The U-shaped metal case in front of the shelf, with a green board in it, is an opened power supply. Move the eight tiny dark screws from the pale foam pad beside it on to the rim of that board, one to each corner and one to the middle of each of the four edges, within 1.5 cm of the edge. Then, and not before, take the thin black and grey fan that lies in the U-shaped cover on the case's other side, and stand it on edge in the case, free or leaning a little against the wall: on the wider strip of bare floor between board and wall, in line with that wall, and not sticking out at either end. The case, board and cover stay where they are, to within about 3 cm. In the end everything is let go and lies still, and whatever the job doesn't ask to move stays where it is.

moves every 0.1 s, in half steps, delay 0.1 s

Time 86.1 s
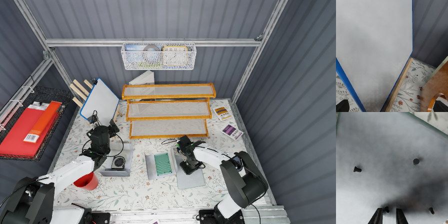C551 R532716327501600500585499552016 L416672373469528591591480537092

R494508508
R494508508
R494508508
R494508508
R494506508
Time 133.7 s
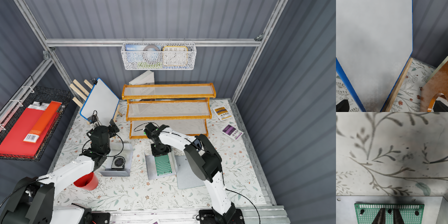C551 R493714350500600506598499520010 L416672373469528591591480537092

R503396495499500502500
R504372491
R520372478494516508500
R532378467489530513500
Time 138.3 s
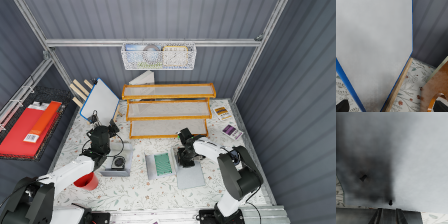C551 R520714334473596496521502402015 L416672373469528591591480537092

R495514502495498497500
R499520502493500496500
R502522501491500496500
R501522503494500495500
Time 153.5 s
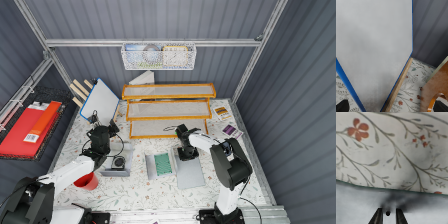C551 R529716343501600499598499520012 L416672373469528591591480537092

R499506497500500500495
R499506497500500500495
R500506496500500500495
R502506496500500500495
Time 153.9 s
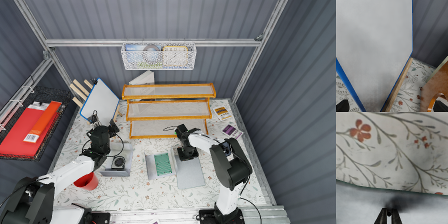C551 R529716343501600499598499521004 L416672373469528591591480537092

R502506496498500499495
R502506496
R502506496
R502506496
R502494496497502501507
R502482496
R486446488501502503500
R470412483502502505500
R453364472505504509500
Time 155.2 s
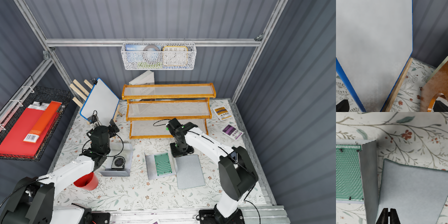C551 R514692338495600508597503523004 L416672373469528591591480537092

R414476395506512510500
R423542422504512506500
R428584456504512506500
R438590494507512508500
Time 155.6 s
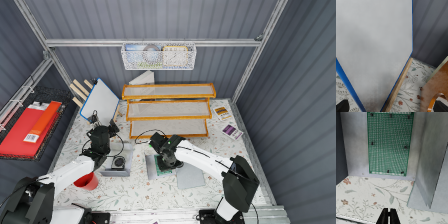C551 R499699320494600505597504525004 L416672373469528591591480537092

R445590513507512508500
R454560520508510511500
R462536519510506512500
R473520518508504511500
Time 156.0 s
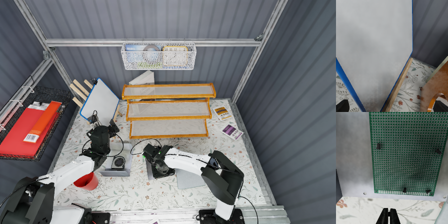C551 R494712321494600506598505521004 L416672373469528591591480537092

R484514514507504508500
R490506511506502505500
R496498507
R496490507
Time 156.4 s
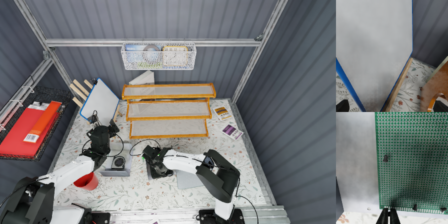C551 R492715322491599508598507521004 L416672373469528591591480537092

R499490506
R500490504
R503490504
R501490503
R501490503
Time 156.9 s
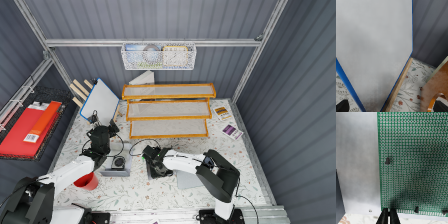C551 R492715322491599509598507521004 L416672373469528591591480537092

R501490503
R500490500
R500490500
R500490500
R499490502
R499492502
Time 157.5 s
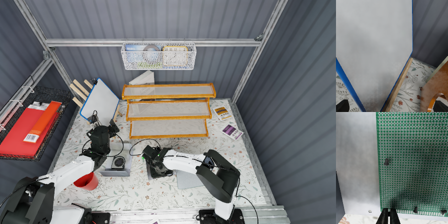C551 R492714323491599510598507520004 L416672373469528591591480537092

R499496502
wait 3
R495500506
R490500511
R490502511
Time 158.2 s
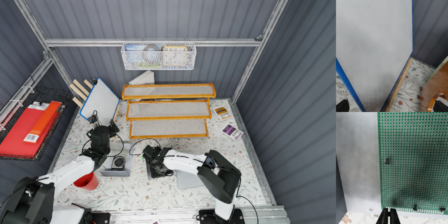C551 R492713323490599510598508520004 L416672373469528591591480537092

R494506508498502499500
R498514504
R499518502
R496520503
R499522502496500494500
R499524502496500494500
R499524502496502494500
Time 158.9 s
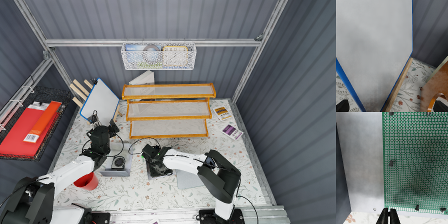C551 R491713323490599510598508520004 L416672373469528591591480537092

R501522503496502496500
R501518503
R500518504
R499518502
R499518502
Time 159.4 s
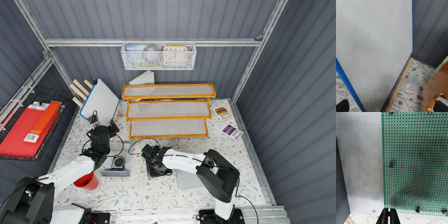C551 R491714324491599510598507520004 L416672373469528591591480537092

R500516500
R500508500
hold
hold
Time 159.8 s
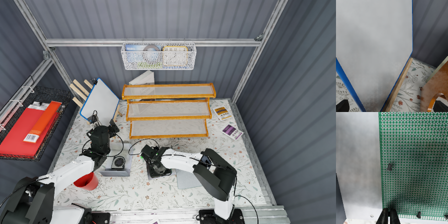C551 R491715323492599508598506520004 L416672373469528591591480537092

hold
R498500499500500500514 L495498482495484491500
R498500499500500500506 L491496464490468479500
R499488497 L513498442476460459500
R502474496 L535500426462458441500
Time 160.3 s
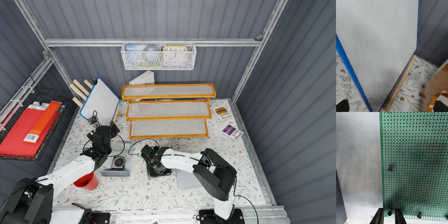C551 R490715324492599508598506520010 L418672370465535587586475545092

R520442496 L548528408444456428500
R538412496499498502500 L549566388425456422500
R567378500 L546600367409452422500
R587356509503494504500 L549620348398450423500
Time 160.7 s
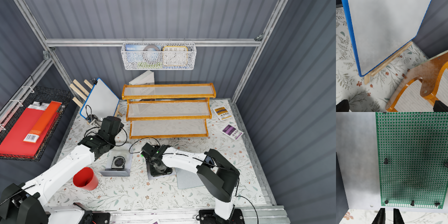C551 R494707324492599508598506518010 L429671361472565570563457565092

R614366518505492498500 L547620347399446425493
R632388521508490493500 L543612354404444428493
R647418524507488490505 L530602381413442437492
R649434529508486488505 L517592408421440443500
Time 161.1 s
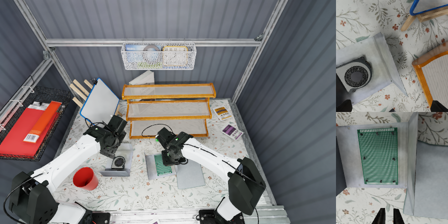C551 R512688330491599512598507516011 L437688343490595530532475591085

R635448529512486486506 L501592436439448461500
R619456525516486486500 L493594452452456474500
R579468512519486489500 L481582462467470490500
R546476503520486492500 L472570475478478500500
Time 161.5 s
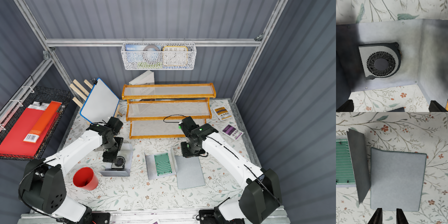C551 R532680337495598519599502515016 L436701338501600505507495600083

R521488493513488495500 L478540485487486503500
R511496496511490496500 L487522485490490502500
R507496499508494497500 L491514482490494502500
R504496500507494499500 L491512478487494503500
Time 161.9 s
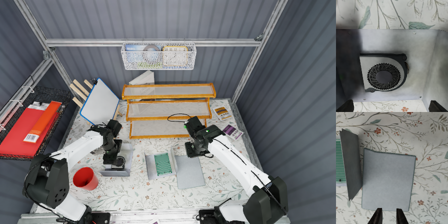C551 R534680336496598521598500518016 L434705339502600505503495600083

R504494500507496499500 L490512475487494503500
R504494500507496499500 L490512475487494505500
R504494500507496499500 L490512475487496505500
R502496501 L493510479489498504500
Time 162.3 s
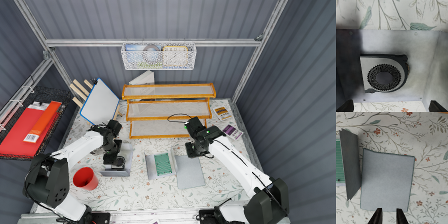C551 R534679336496597524598499520016 L434706337501600502501498600083

L494504486493498501500
L495500491
hold
hold
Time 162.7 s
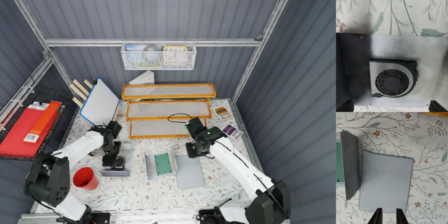C551 R534679336496597525598499520016 L433706335500600499500501600083

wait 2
L505516503500504500500
L509534504502506501500
L513548506502508501500
L513552511503508499500
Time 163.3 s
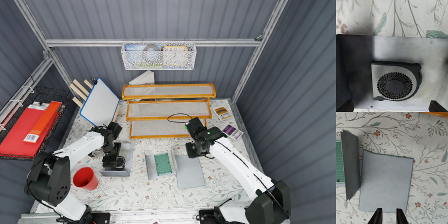C551 R534679336496597525598499521016 L433710334500600497500503600083

L512540517505508498500
L511530519507508499500
L512524517507506499500
L511524514507506499500
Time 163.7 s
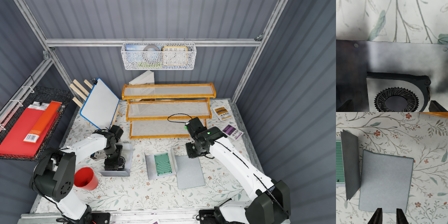C551 R534679336496597525598499521016 L433716335500600497501503600083

L508518511505506498500
L506512510504506500500
L508506511504506500495
L506504510503506499495
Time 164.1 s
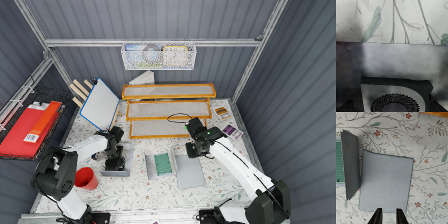C551 R534679336496597525598499521016 L433717335500600498501502600080

L507504508503506499490
L505504507503506499490
L506502505502506501490
L504502502500504500490
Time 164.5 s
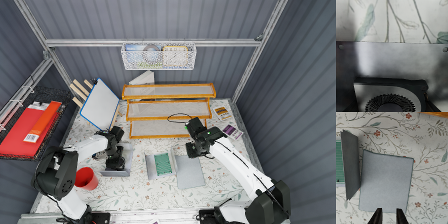C551 R534679336496597525598499521017 L434718336500600499502501600069

L504502502500504500490
L504502502500502500495
L504502502500502500495
L502502501500500500495
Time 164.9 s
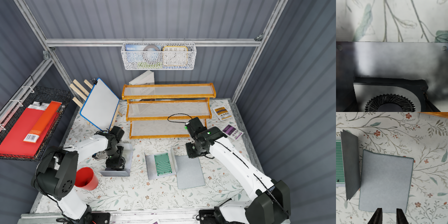C551 R534679336496597525598499521017 L434718336500600499503501600069

L502502501500500500505
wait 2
L502474501500516500500
L502448501500532500500
L504420502500560500500
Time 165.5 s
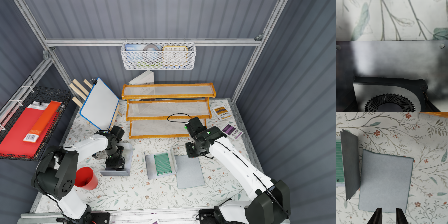C551 R534679336496597525598499521017 L434717336500600498510502599069

L501398503501580498500
L501412498503598499500
L498436490501610498500
L498462486500618500500
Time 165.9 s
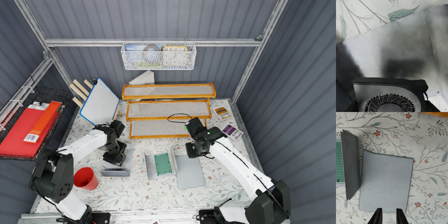C551 R534679336496597525598499521017 L435706337500600499551501586069

L498472490500620500500
L503470499504622497500
L504470504506622496500
L506470510507622495500
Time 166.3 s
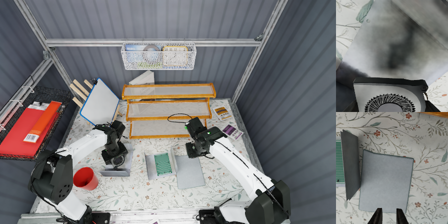C551 R534679336496597525598499521017 L435706335499600496590503543069

L506472510507624495500
L507472512507624495500
L508474511507624495500
L508478511507624495500
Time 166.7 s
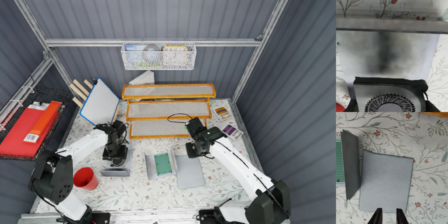C551 R534679336496597525598499521017 L436705336499600495599500484069

L506480510507622495500
L505482512507622495500
L505484512506622496500
L505486513506622496500
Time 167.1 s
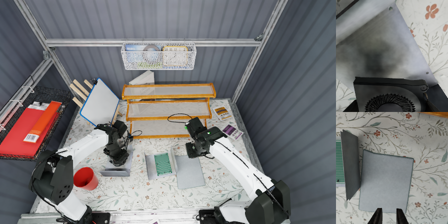C551 R534679336496597525598499521017 L437705337499600495572497431069

L505488513506620496500
L504494515506606496500
L504498515508592497500
L504522515509570495500
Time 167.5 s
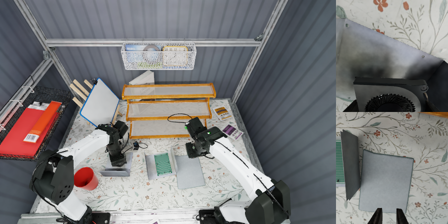C551 R534679336496597525598499521017 L438706337499600495526495404069

L502546514508552497500
L499556511505534498500
L500550513505522498500
L502530519509512495500
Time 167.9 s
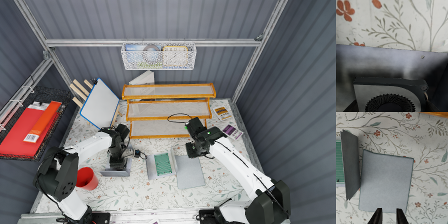C551 R534679336496597525598499521017 L438714337498600494504494400069

L502518519511506496500
L500514513509502495500
L499514511508498497500
L498508508505498498500
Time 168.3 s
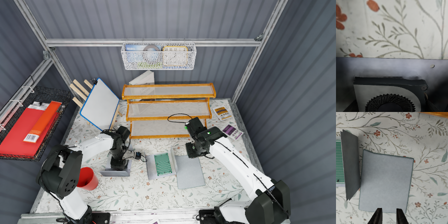C551 R534679336496597525598499521017 L439717338499600496500496400069

L498504508
L497504505503498499514
L497504505503498499513
L497502505504498497509
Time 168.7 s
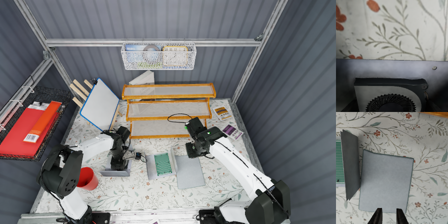C551 R534679336496597525598499521017 L439718338499600497500497400081

L497498505
L498498504
L496498503
L513484497499500475500
L527468491495502451500
L527460491496502431500
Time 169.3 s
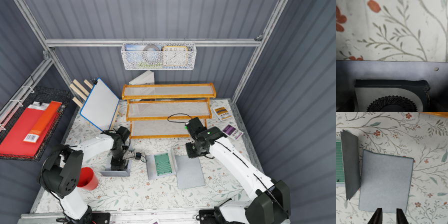C551 R534679336496597525598499521017 L439718338505600496500496400081

L522452495500504424500
L509452504508504426500
L504456511511506428500
L496460512514506431500
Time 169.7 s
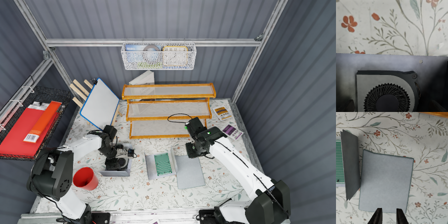C551 R534679336496597525598499521017 L438715337536593494500493400081

L493460514516506432500
L487466513514504436500
L482472509513504437500
L477482502508504448500
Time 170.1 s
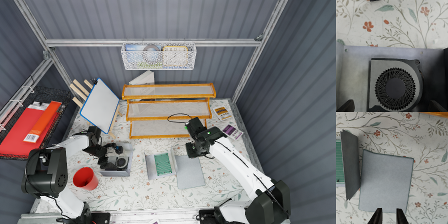C551 R534679336496597525598499521017 L433713339560580498500498400081

L475482501507504454500
L478484500503506470500
L479486498502504483500
L490484497501504489500
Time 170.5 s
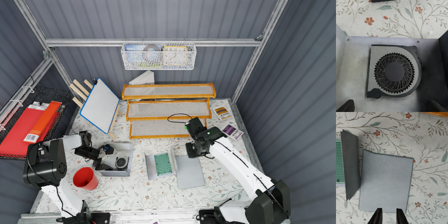C551 R534679336496597525598499521017 L428714339570571497497499400081

L496480498501500489500
L500480500500498491500
L501480503502496492500
L500480504500496491500
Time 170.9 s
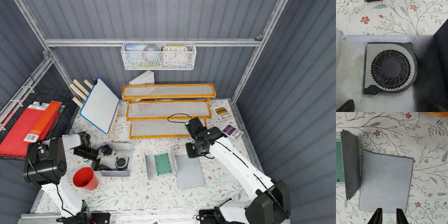C551 R534679336496597525598499521017 L428714338571570496495499400081

L500480504499494493500
L500482504501496494500
L501488503500496496500
L501490503
